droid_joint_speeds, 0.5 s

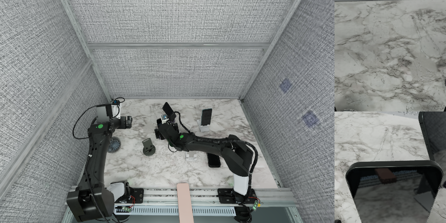R joints 58 111 76 -1 32 21, 358 92 140, 82 29 -50, 34 -94 1, 98. L joints 9 67 66 -43 9 8, 338 329 247, 73 -5 -68, -6 -100 1, 98. Camera -127 67 876, 64 1 -77, 0 -100 -1

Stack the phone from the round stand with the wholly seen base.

[-0.01, 0.04, 0.02, 0.02, -0.01, -0.02, 0.00, 0.00, 0.00, 0.00, 0.00, 0.00, 0.00, 0.00]
